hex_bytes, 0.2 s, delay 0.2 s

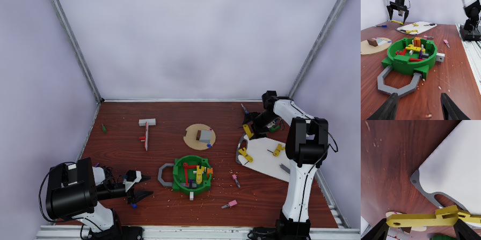R 324 795 615, -34 93 17, 25 26 -93, 80. L -141 781 331, 94 24 24, 25 -1 -97, 59. Camera 862, -1 75 66, 100 2 0

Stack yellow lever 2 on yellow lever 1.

75C7457CC93B7E06B499081B7DB80E7DF7F57CE606
